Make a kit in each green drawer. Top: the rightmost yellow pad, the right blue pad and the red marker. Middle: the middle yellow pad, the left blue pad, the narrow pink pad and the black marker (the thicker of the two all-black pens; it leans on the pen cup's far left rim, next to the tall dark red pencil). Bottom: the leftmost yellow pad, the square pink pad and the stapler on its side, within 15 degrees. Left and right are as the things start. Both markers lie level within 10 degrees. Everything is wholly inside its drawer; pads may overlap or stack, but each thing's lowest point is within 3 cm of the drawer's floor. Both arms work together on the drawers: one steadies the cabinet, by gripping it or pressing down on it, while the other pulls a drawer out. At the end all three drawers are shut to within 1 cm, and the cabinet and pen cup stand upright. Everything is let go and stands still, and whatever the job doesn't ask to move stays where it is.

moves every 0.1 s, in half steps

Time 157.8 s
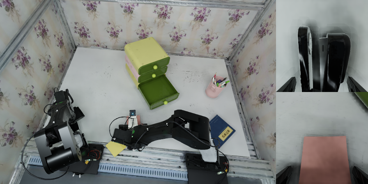C556 R497718338495570572600499508096 L413718344482596521577500564072

R506510497 L506510491497500497460
R506510497 L504504496497500497460
R506510497 L504504499499500496460
R506510497 L506504497499500496460
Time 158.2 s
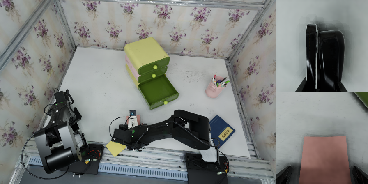C556 R497718338495570572600499508096 L413718343481596520577501564040

R506510497 L507504498499500496460
R506508497 L506504497499500496460
R506508497 L506504497499500496460
R506508497 L506464500
R506508497 L506424500
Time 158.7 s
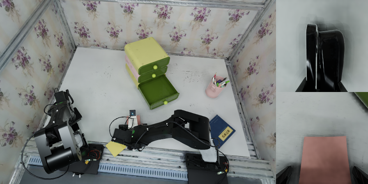C556 R497718338495570572600499508096 L413718343482596520577501564040

R506508497 L503388503
R503508497 L497366509
R504508499 L499404501
R504508496 L504450490
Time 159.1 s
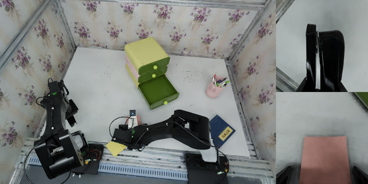C556 R497718338495569572600500508096 L413701345483596521577500564040

R504508496 L507484484
R504508496 L503486491
R506508497 L497484503
R504508496 L496482507506500503490
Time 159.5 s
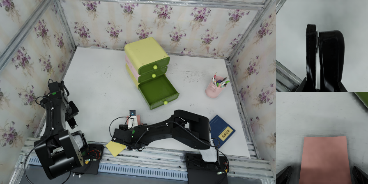C556 R497718338495569572600500508096 L414702342485597517577501564040

R504508496 L494482509507500504490
R506508497 L494482509507500504490
R506508497 L494486509
R506508497 L497494506
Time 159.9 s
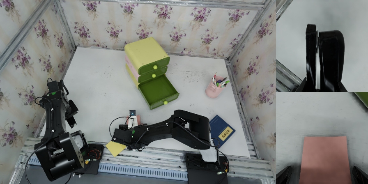C556 R497718338495569572600500508096 L414700344483597520577500564040

R506508497
R506508497
R506506497
R506508497497500497460 L533496512499516499490
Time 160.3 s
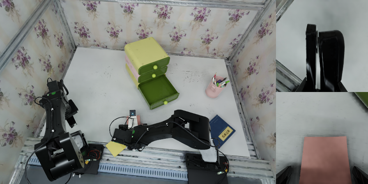C556 R497718338495569572600500508096 L413699344483597520577500564040

R506508497497500497460 L567488523499530499490
R507508496496500496460 L612478539499558499490
R507506496497500497460 L638470548499572499490
R506506497497500497460 L646466547499578499490
